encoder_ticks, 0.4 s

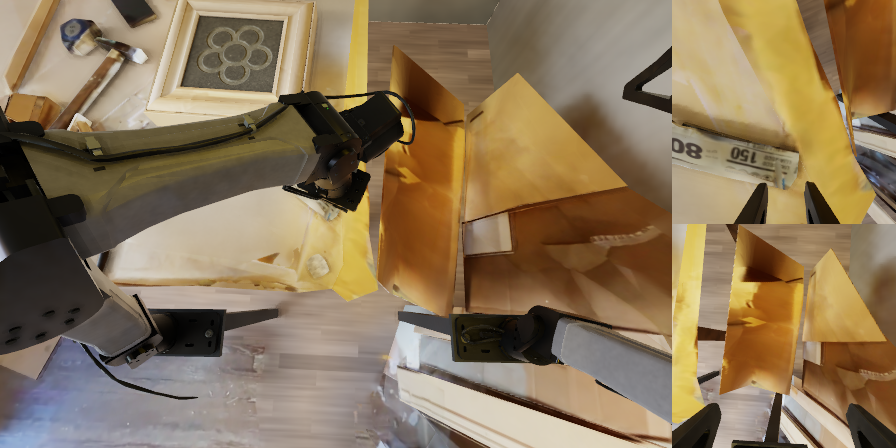R joints -13 76 98 -85 -7 -12, 272 -348 317, 47 2 -88, 3 -100 -1, 92. L joints -53 113 83 -52 -3 -29, 252 3 58, 13 -5 -99, -40 -92 -1, 28. Camera 56 -1 564, 26 1 -97, 2 -100 -1
1903,2911,3167,1083,1972,1908,92,1445,3335,2993,1453,2009,1719,28

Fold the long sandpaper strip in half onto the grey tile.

1903,2911,3167,1083,1972,1908,92,1438,3345,2988,1453,2010,1706,27
